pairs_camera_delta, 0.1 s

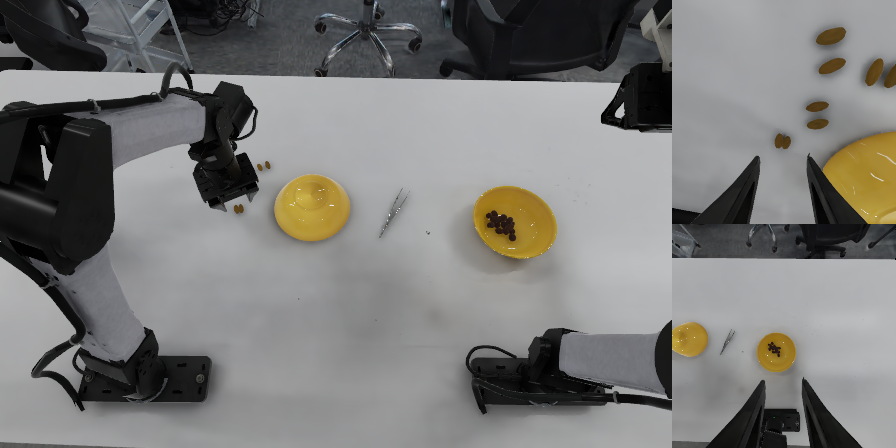R 361 -134 511, 0 -1 100, 100 1 0, 34. L -192 -43 789, 2 46 89, 90 -40 19, 45. Camera 715, -1 -46 -89

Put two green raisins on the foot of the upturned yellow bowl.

R: position x=+0 y=+0 z=+0 rotation rx=+0.0 ry=+0.1 rz=+0.0 grip=+1 | L: position x=-2 y=-1 z=+3 rotation rx=+0.0 ry=-0.5 rz=+0.2 grip=-1
